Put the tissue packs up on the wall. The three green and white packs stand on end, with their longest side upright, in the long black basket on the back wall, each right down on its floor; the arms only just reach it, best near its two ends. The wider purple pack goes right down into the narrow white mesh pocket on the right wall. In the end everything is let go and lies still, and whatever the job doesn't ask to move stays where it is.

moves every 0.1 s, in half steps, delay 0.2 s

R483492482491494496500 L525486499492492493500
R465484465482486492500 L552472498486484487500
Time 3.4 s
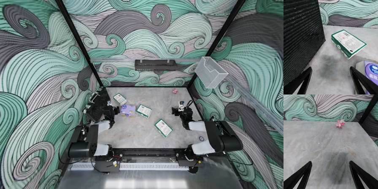C549 R590679367498546589600499503094 L427676364475548584597505526094

R460476459479484492500 L560460500485482486500
R449476453475480489500 L559458493481474483500
R448488447467480487500 L552478481473466481500
R456502449465482488500 L543492475470466485500
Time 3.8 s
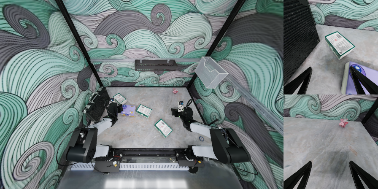C549 R586675363494551586600497509094 L437670367477553582596500527094

R458502444464484486500 L547498473468464484500
R458502436461482485500 L547508470463462484500
R462500443467484487500 L538510471468468489500
R461496442469484486500 L544508468467466487500
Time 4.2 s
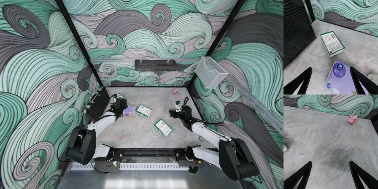C549 R577673356487563577598495521094 L448664367475563574593493537094

R458500436465482483500 L547510466467464487500
R465500444471486487500 L542508473471468489500
R464496442471484487500 L547510470471468489500
R463498436469484486500 L547514466466466490500
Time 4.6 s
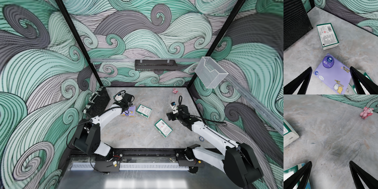C549 R569673348483575564594493533094 L460663367474574562587489549094

R467494447472486488500 L543512470472470491500
R463496445471486487500 L551518468470470488500
R464508438466486485500 L555524463466470485500
R467510443470488488500 L549522469470474488500
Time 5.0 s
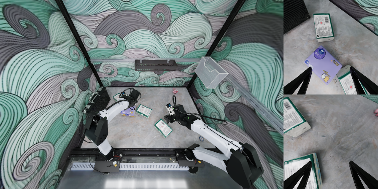C549 R562672340481583553590493543094 L470662367474582550579488561094

R467510443470488488500 L557528467467474487500
R465510440467488487500 L559532463464472486500
R464506447472488488500 L553528467469476490500
R463508445471486489500 L556534465466476490500
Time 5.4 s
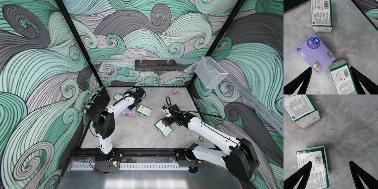C549 R555673333483591538585494552094 L480664367477590538570488571094

R467510443471488489500 L551536461466474490500
R463510445471488489500 L553534467468476489500
R476506459477492493500 L543536463470478492500
R491500473485498495500 L533532462472482496500
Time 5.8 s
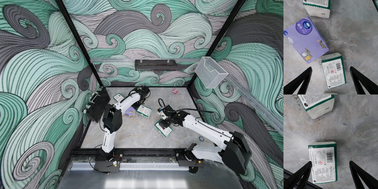C549 R548675326486596525579496561094 L492667367483595527561489579094

R502496483492502498500 L524528465476484498500
R502494487495502499500 L519524468477488500500
R499494491 L512522470480490502500
R499494491 L511522471481492504500
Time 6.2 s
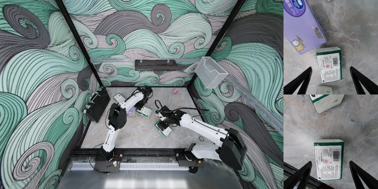C549 R546676323488597519578498563094 L499671366488598518553491584094

R498494492 L508522470481492504500
R497496495 L510522473481494504500
L508522474481494504500
L503518473484496505500
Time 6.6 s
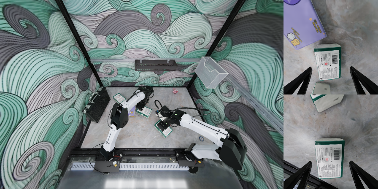C549 R546676322488598518578498562094 L502672365490599514550493586094

L497516471485496506500
L495512471486498508500
L494512474489498509500
L493512476489500509500
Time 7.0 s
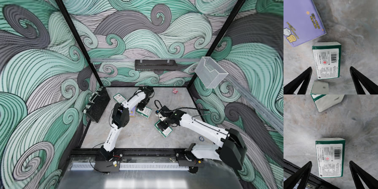C549 R546675321488598517578499562094 L503673365492599511548494587094

L493514476489500509500
L493512481491500508500
L492508486492500507500
L496502493
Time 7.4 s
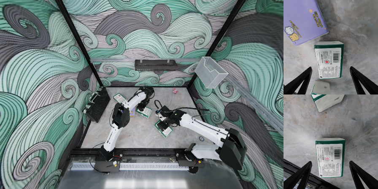C549 R546675321488598517578499562094 L503674363490599509548497588094

hold
hold
hold
hold
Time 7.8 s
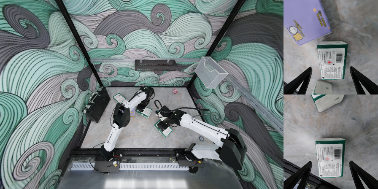C549 R546675321488598517578499562094 L503675362488599506548501588094

hold
R502518496500498500500 L505520504502498499500
R504532495 L508536507
R507544492500496500500 L510548508500496500500
R507540489 L510542508
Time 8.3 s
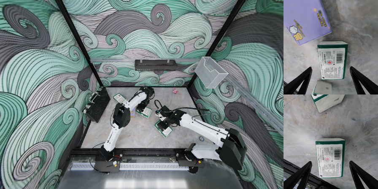C549 R546676322488598518578499562094 L503675362488599506548501588094

R505536493 L507538508
R501532497 L503530505
R502536496 L502528503
R504532495 L503520505
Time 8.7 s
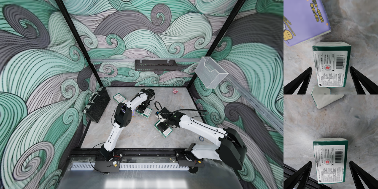C549 R546680321487598518578499562094 L504681362487599505547502588094

R504528495 L503516505
R504528495 L503518505
R506532494 L502524503
R508534493 L502524503
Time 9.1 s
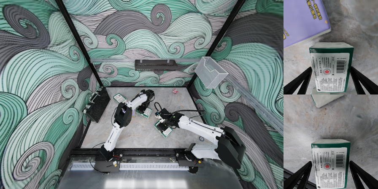C549 R546683321487597519578499562094 L504684362487599505547502589094

R508528493 L502518503
R507520492 L501514502
R507516492 L502508503
R508516490 L499508503
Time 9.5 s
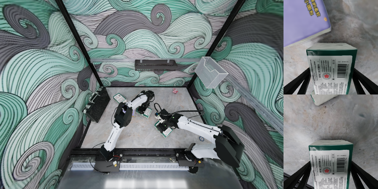C549 R546685322487597518578499563094 L504686363487599505546501589094

R508516490 L498508501
R510516489 L498508501
R508512490 L500506500
R504508495
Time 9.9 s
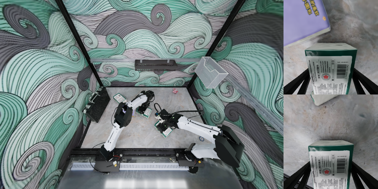C549 R546686321487597519578499563094 L504687363487599505546501589094

hold
hold
hold
hold
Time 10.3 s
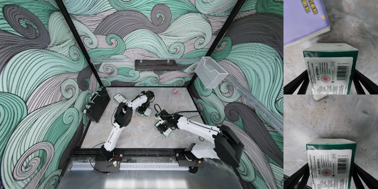C549 R547687321487598517577499563094 L504688363488599506546501589094

hold
R502500499500500500460 L498498501500500500460
R500500500500500500460 L498498501500500500460
R502500499500500500460 L497468499503500498460
R502498499500500500460 L497438499507500496460
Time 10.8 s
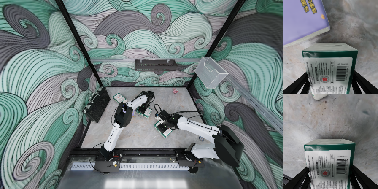C549 R547687321487598517577499564080 L504688363488599506546500589083

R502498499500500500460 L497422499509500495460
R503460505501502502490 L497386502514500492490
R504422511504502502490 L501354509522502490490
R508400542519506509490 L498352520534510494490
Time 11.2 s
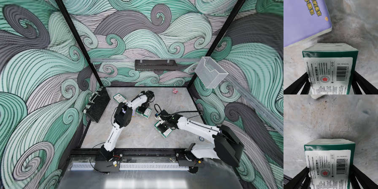C549 R547687320487598517577499564080 L504686362487599505546501589083

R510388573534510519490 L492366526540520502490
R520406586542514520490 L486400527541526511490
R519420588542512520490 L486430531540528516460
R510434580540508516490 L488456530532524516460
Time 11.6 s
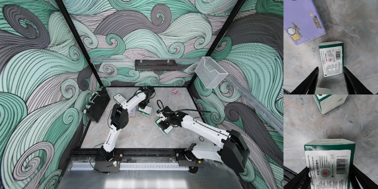C549 R548676325483596524579498561080 L504668365491598519549488586052

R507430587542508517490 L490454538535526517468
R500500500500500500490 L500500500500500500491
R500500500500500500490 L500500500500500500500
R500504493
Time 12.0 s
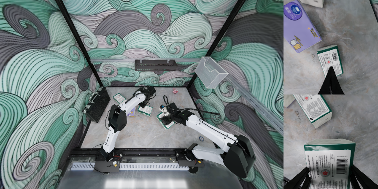C549 R551670334479590537582496557080 L502665367486594530559484579000

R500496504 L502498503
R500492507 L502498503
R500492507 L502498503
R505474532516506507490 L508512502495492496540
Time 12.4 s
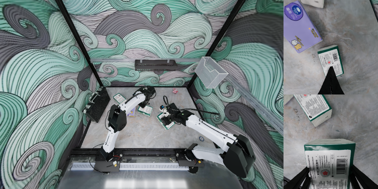C549 R551672333480591535582496557080 L502665366485594530559484579000

R510458557526510513490 L515524503489484493540
R509454562530510515490 L515528503487484494540
R508440574538510517490 L515534498482480492540
R505430580543508519490 L512536493479478492540
R503434572541508518490 L510528494483480491527
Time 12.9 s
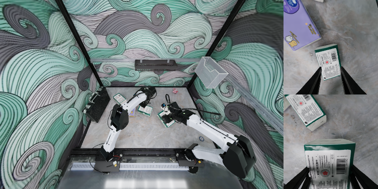C549 R554670338479588541584495553080 L504669367486596526554486583056

R502428580542508520490 L509532492482478492511
R503424584544508520490 L508534493479474492500
R503428577541508518490 L505528497483476491500
R503424581544508520490 L497520495485482495500
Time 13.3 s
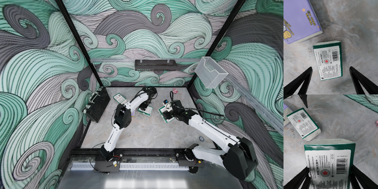C549 R555664347476580554587493549080 L508674367488598517547490588092

R503420584547508521490 L492508491490490499500
R504428574543508519490 L494500494495494499500
R503422581545508518490 L494500497496496500500
R504420586546508519490 L494502497
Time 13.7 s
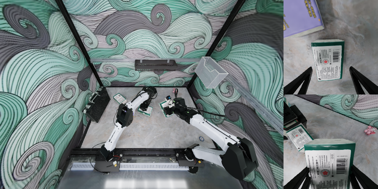C549 R557658357474569567590493543080 L509677366489599512540494591092

R506426578543508519490 L494502497
R508416581546510519490 L495502499
R507408584550510522490 L496502500
R505414576546508519490 L497502502
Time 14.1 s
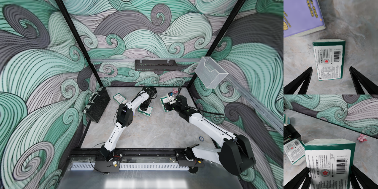C549 R559653367473557578592492538080 L508676366489599510539495592092

R510406580548510523490
R509396583552512525490
R508400574548510523490
R509390576551510524490
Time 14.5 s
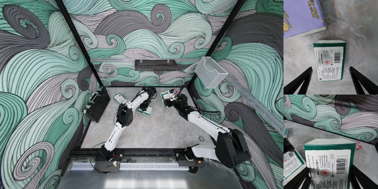C549 R561649376474544586594493533080 L508677366489599509539496592092

R512380576553510523490
R512376576555512523490
R510388557546508519490
R508394546542508517490
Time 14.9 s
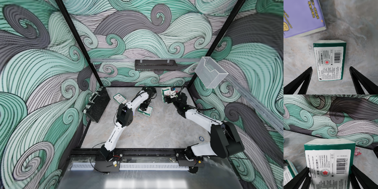C549 R562645386475532592596495528080 L508677366489599509539496592092

R511398542540508516490
R511402542540508516490
R512410537537508516490
R514414531533508513490
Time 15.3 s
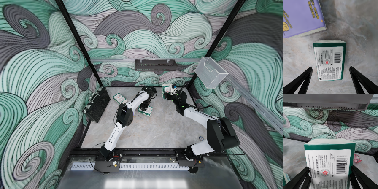C549 R562639391476521595597497526080 L508677366489599509539496592092

R513414530533508513490
R514414529533508513490
R514418529530508512490
R516422528528510512490
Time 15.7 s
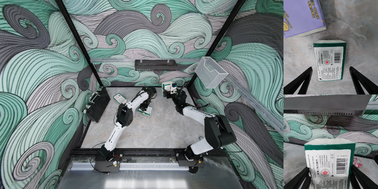C549 R563637395476514596597498524080 L508677366489599509539496592092

R515424521527508510490
R514428515525508511490
R514432513524506509490
R513436511521506508490
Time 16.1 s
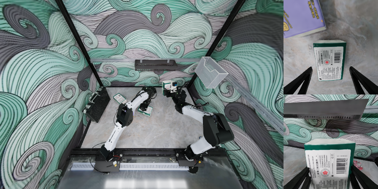C549 R563635397477510597597498523080 L508677366489599509539496592092

R513438511521506508490
R512440512518506508490
R510444508518506508490
R507460505515504505490
